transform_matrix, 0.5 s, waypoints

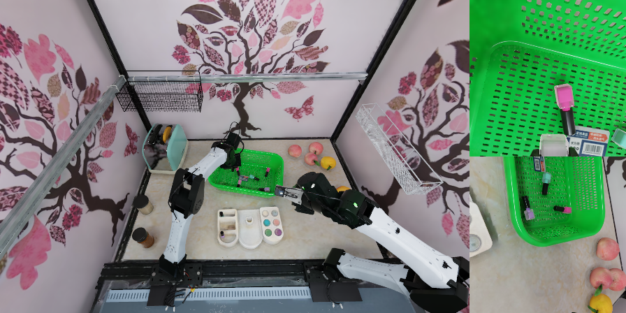R 217 -155 262, 65 19 -73, 75 -24 61, 30. L 479 77 95, 40 -12 -91, 2 -99 13, 17. Camera -132 65 887, 64 0 -76, -1 -100 -1
right matrix: 0.060 0.755 0.653 0.217 0.952 -0.239 0.189 -0.155 0.299 0.611 -0.733 0.262; gripper: 0.030
left matrix: 0.918 0.016 0.396 0.479 0.068 -0.991 -0.118 0.077 0.391 0.135 -0.910 0.095; gripper: 0.017

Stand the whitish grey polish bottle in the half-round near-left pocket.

right matrix: -0.522 0.340 0.782 0.217 0.831 0.410 0.377 -0.054 -0.192 0.847 -0.496 0.251
left matrix: 0.941 0.298 0.159 0.333 0.330 -0.914 -0.236 -0.004 0.075 0.275 -0.959 0.181; gripper: 0.003
